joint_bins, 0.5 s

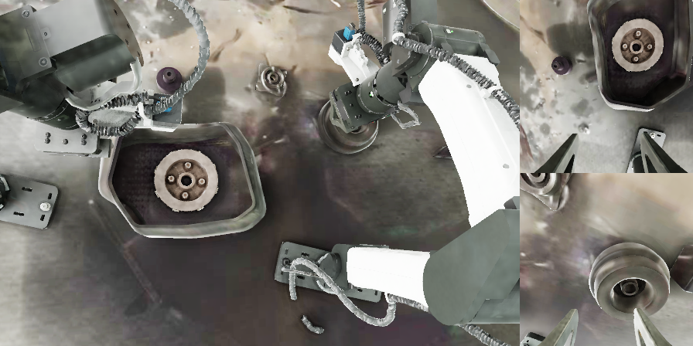R joints 11 89 65 -64 -1 -25, 266 -234 90, 2 2 -100, 60 -80 -1, 52. L joints -56 64 68 -77 1 24, 119 112 193, 14 -24 -96, -98 -19 -9, 57. Camera -1 -4 703, 20 -16 -97, 22 -95 21

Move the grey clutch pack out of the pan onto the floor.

128 127 127 129 127 128 140 108 153 124 141 140 176 124
